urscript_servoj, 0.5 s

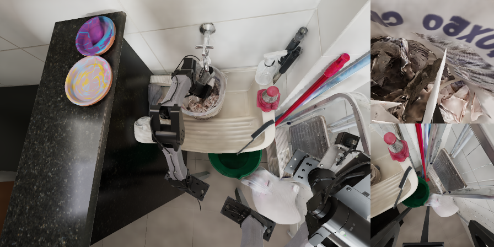R joints -13 76 99 -85 -4 -12, 269 -192 511, 47 -1 -88, 1 -100 1, 92. L joints 21 125 93 -53 26 22, 426 238 228, 22 -36 -90, -8 -93 35, 0. Camera 156 3 1080, 10 31 -95, 46 -86 -23
servoj([-0.2217, 1.3204, 1.7301, -1.4898, -0.0782, -0.2060]) # right
rq_move(0) # right
servoj([0.3636, 2.1760, 1.6220, -0.9169, 0.4464, 0.3826]) # left
rq_move(255) # left

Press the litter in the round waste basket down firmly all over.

servoj([0.3705, 2.3251, 1.4798, -0.7982, 0.3563, 0.3540]) # left
